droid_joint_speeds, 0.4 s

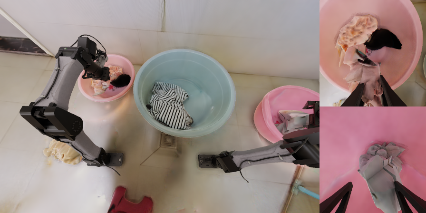R joints -62 118 115 -67 2 40, 221 -743 176, 14 -31 -94, -96 19 -21, 91. L joints 0 113 112 -71 -2 6, 444 324 191, 29 4 -95, -10 -99 -7, 29. Camera 56 -3 728, 37 2 -93, 2 -100 -1

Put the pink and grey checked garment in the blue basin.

[0.00, 0.00, 0.00, 0.00, 0.00, 0.00, 0.00, -0.04, -0.09, 0.12, -0.02, 0.04, -0.01, 1.00]
